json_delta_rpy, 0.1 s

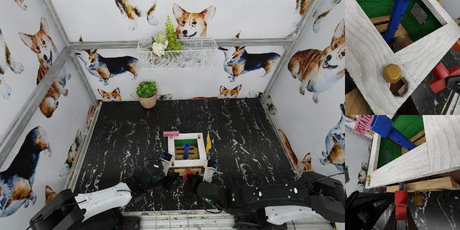R 166 -15 110, 70 51 -50, 0 -70 -72, 11. L 188 49 85, 42 -68 -59, -58 -71 40, 0. Camera -130 61 891, 64 -1 -76, -3 -100 -1

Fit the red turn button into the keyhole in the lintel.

{"right": {"position": {"x": 2.2, "y": 0.3, "z": 0.5}, "grip": 0.00}}
